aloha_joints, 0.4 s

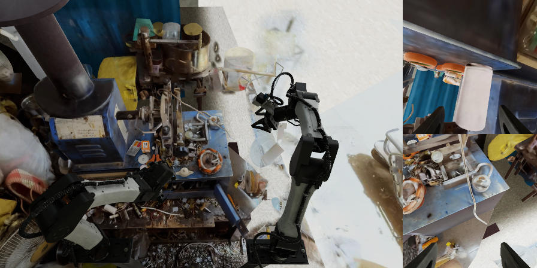R joints -10 123 112 -67 -49 -74, 469 -264 164, 26 71 -65, 94 -35 -1, 67. L joints -46 89 36 -11 -50 108, 293 192 54, 75 33 -58, -52 83 -19, 59. Camera -142 -29 933, 57 -1 -82, 0 -100 2
[-0.806, 1.557, 0.625, -0.197, -0.877, 1.890, 0.63, -0.172, 2.149, 1.946, -1.163, -0.849, -1.291, 0.72]

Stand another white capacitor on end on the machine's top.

[-0.902, 1.464, 0.659, -0.416, -0.917, 1.720, 0.63, -0.172, 2.149, 1.946, -1.163, -0.849, -1.291, 0.72]
